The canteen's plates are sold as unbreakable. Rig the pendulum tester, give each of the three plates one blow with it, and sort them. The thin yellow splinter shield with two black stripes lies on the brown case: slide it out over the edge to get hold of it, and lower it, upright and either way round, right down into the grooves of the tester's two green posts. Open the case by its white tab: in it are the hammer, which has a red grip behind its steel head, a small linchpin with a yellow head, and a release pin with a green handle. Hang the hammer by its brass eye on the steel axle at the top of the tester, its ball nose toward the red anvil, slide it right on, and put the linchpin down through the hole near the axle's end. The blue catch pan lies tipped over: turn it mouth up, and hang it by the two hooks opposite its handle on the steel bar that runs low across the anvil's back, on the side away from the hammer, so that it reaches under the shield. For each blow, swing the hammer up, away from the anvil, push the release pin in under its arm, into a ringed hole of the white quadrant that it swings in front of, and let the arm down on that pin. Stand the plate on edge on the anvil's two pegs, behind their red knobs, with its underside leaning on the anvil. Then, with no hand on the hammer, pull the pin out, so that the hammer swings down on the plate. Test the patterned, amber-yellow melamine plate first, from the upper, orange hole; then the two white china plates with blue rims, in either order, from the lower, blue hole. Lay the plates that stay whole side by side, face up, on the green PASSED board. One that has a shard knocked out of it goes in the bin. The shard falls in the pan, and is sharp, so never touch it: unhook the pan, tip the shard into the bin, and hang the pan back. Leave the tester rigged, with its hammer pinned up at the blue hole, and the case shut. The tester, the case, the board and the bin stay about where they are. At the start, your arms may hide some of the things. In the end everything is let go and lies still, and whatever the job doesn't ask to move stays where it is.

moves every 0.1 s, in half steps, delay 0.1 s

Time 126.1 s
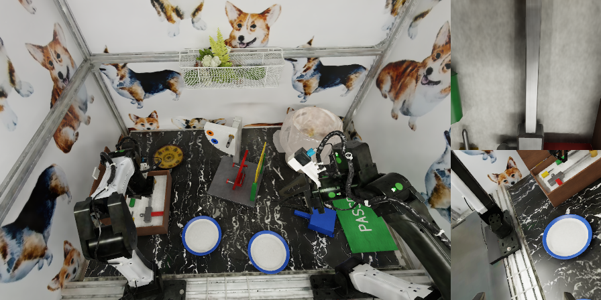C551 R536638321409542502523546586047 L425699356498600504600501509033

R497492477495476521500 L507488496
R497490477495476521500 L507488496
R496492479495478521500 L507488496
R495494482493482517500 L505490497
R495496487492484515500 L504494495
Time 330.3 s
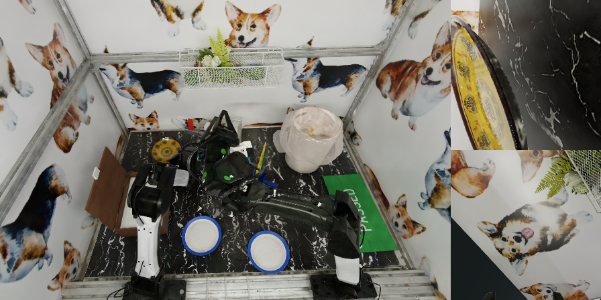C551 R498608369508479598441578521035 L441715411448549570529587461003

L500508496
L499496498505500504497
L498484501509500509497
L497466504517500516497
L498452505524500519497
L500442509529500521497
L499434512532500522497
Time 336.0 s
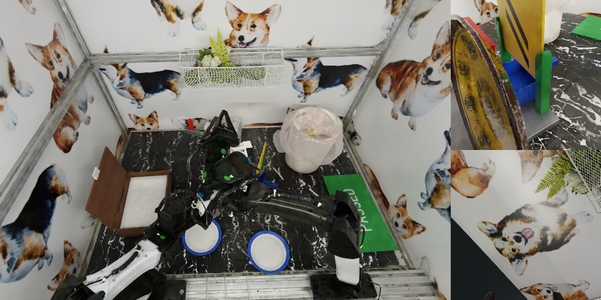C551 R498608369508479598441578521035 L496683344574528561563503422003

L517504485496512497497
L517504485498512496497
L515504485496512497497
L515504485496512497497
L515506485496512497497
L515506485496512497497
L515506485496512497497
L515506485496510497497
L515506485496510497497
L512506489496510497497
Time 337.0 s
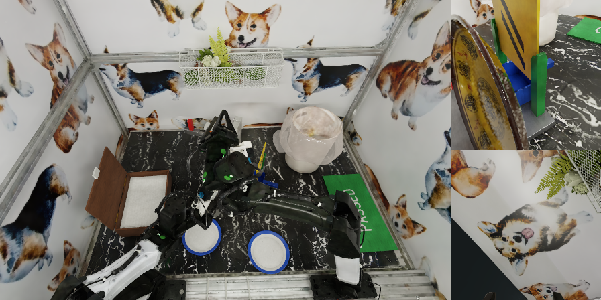C551 R498608369508479598441578521035 L497682343575527560562502421003

L512506489497508499497
L511508490497508499497
L511506490497508499497
L509508491497506499497
L509508491497506499497
L509508491497506499497
L509506491497506499497
L509506491497506499497
L508506494497506499497
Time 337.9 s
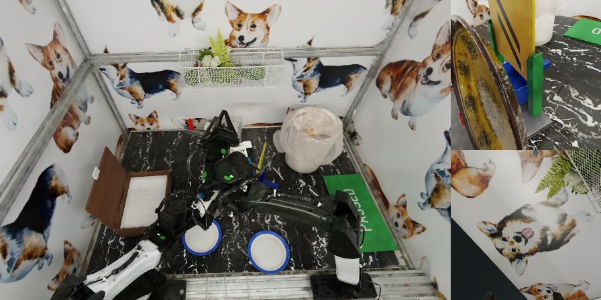C551 R498608369508479598441578521035 L497682342576527559561502421003

L506506495497506499497
L506506495
L506504495
L506504495
L506504495
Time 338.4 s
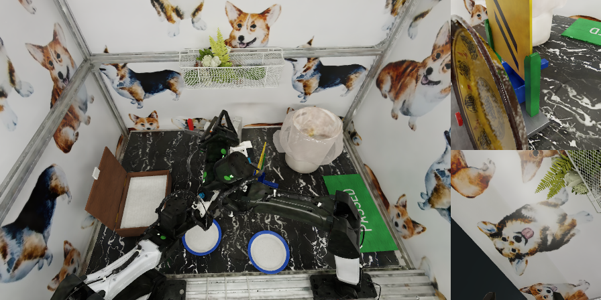C551 R498608369508479598441578521035 L498683342577527558560501420003

L506504495
L506504495
L506504495
L504504495
L504504495
L503504496
L503504496
L503504496
L504504495
L504504495
L503504496
L504504498
L506504508
L511502517
L515500524
L518486531
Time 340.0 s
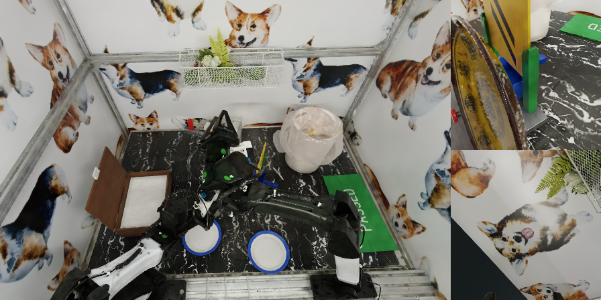C551 R498608369508479598441578521035 L498686343577531556559499419003

L520472544507502496497
L523466553509500495497
L522470560507500496497
L523472562505500497497
L523474562
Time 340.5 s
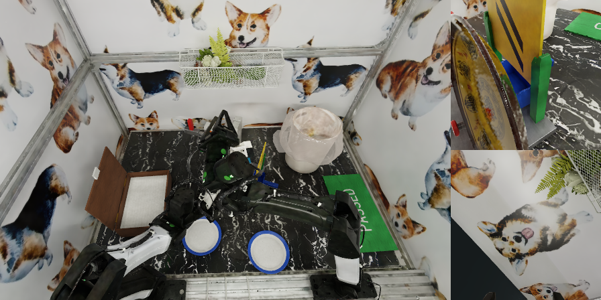C551 R498608369508479598441578521035 L502686351576531556560498420003

L521476559504502498497
L522480556
L519482553
L520486552502502499497
L520486551
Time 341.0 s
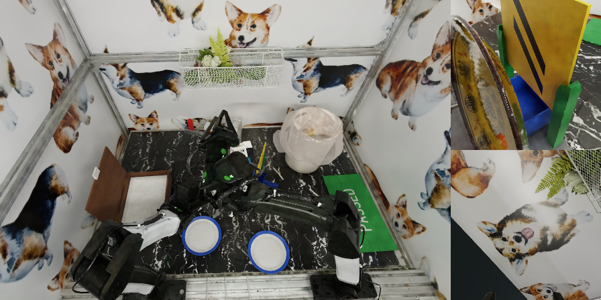C551 R498608369508479598441578521035 L506684362576532556560498420003

L515486537
L510492533
L509496531
L509496529
L509496527
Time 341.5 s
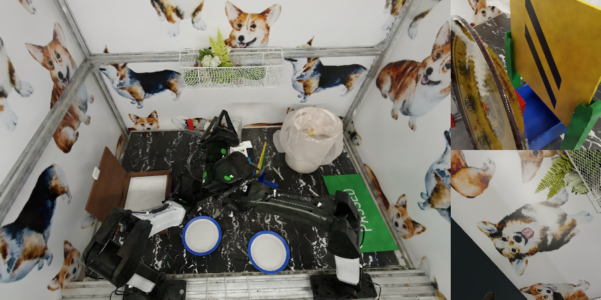C551 R498608369508479598441578521035 L508685367576533556560497420003

L508496523508504498497
L508498523508504498497
L507500521508504498497
L507498521510504497497
L507496521510504497497
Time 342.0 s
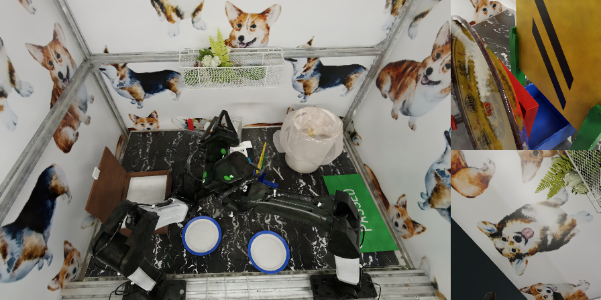C551 R498608369508479598441578521035 L509688370576532556560497420003

L507492517510504497497
L506488512508504498497
L506484511508504498497
L506488511506504499497
L506488511506504499497
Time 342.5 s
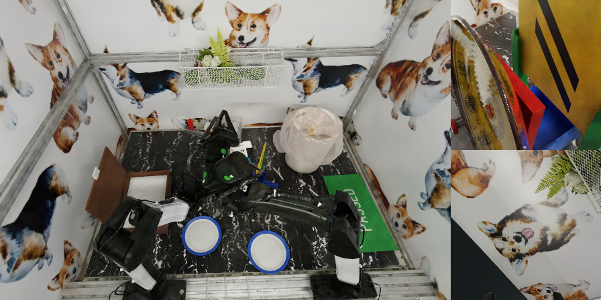C551 R498608369508479598441578521035 L509688371577530557560498420003

L506488511506502499497
L505490509506502499497
L505490509504502500497
L505492509
L505494509
L505494509
L505492509
L505492509
L505494509
L505494509
L504494507
L504494507
L504494507
L504494507
L503498510
L502506508504502500497
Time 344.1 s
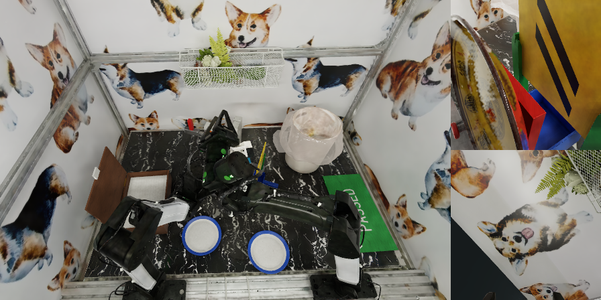C551 R498608369508479598441578521035 L509687371577529557560499420003

L499514507
L498516505
L497516504504502500497
L496518502
L496520500
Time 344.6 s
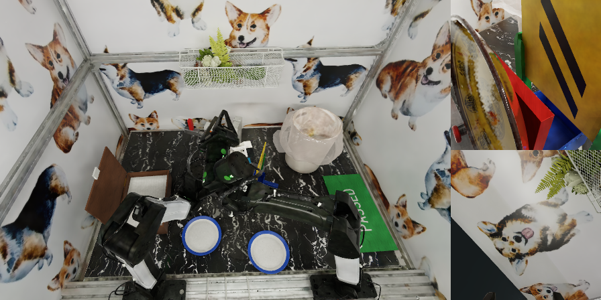C551 R498608369508479598441578521035 L510689373577528557559500420003

L495524498
L494520497
L495516496
L495514494
L495514494
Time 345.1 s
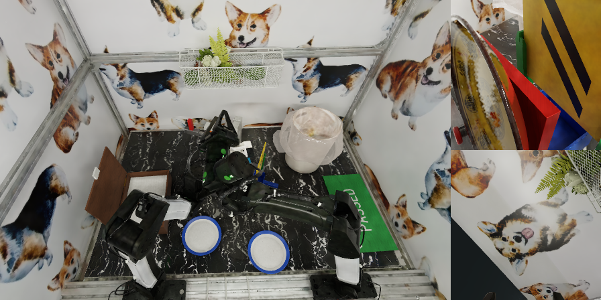C551 R498608369508479598441578521035 L510690374578527557559501419003

L495514494
L495516494
L495516494
L495516494
L495516494
L495516494
L495514496
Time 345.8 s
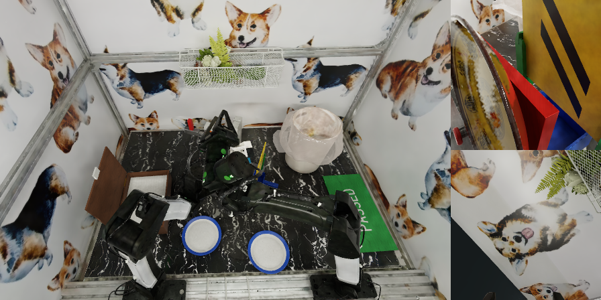C551 R498608369508479598441578521035 L509690373578527557559501419003

L496508497
hold
hold
hold
L500500500502500499516
L500500500502500499515
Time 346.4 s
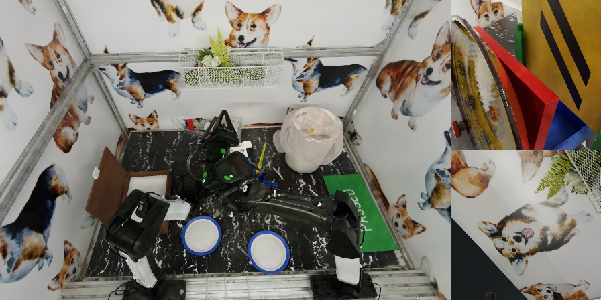C551 R498608369508479598441578521035 L509691373578527557559501419005

L500502500500500500512
L499510498
L498514496495500503500
L498516496495500503500
L498516496495500503500
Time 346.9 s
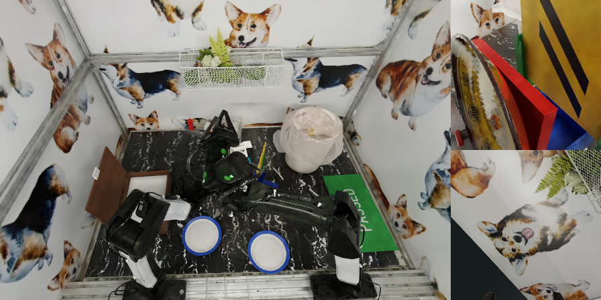C551 R498608369508479598441578521035 L509689373578524557558503419017

L498516496493498504500
L496518497493498504500
L496518497493498504500
L496518497493498504500
L496518497493498504500
L485516488492498502500
L474512480493498504500
L464502474493498504500
